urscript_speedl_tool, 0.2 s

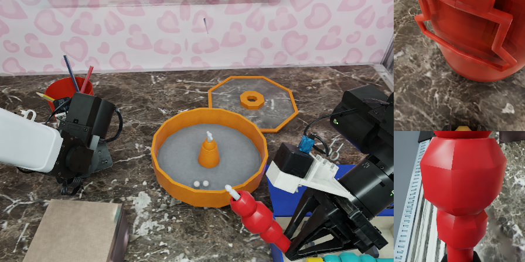R 123 397 203, -73 59 -35, -11 40 91, 15. L -237 528 460, -31 71 63, 90 0 44, 20. Camera 543, 0 70 71, 100 0 0

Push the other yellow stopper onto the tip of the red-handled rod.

speedl(in_tool([0.000, 0.000, 0.000, 0.00, 0.00, 0.00]), a=5) # right
rq_move(255) # right
speedl(in_tool([-0.016, -0.012, -0.057, 0.06, -0.04, 0.00]), a=5) # left
rq_move(241) # left
